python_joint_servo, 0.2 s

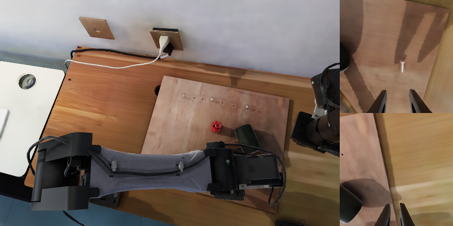R joints 18 81 58 -61 3 28, 239 -236 90, 9 -1 -100, -18 -98 -1, 15. L joints -74 110 79 -44 3 7, 106 -84 47, 2 -23 -97, -99 -14 1, 34. Camera 50 -1 709, 29 17 -94, 22 -97 -11
right.servo_j([0.309, 1.421, 1.005, -1.058, 0.049, 0.493])
right.gripper.move(0.015)
left.servo_j([-1.294, 1.927, 1.372, -0.773, 0.052, 0.118])
left.gripper.move(0.034)

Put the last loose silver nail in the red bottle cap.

right.servo_j([0.305, 1.383, 0.986, -1.020, 0.087, 0.483])
right.gripper.move(0.014)
left.servo_j([-1.312, 1.954, 1.414, -0.733, 0.035, 0.103])
